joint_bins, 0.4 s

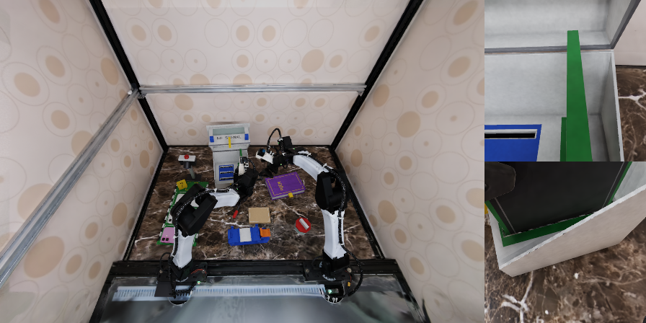R joints 17 127 105 -39 -37 -51, 477 -55 116, 19 70 -69, 97 -23 4, 94. L joints -42 114 64 24 -46 -16, 453 56 141, 95 11 -29, 10 -99 -4, 36. Camera -130 60 887, 64 -1 -76, -1 -100 0

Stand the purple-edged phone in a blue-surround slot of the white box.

128 128 128 128 128 128 254 125 125 125 127 124 126 96
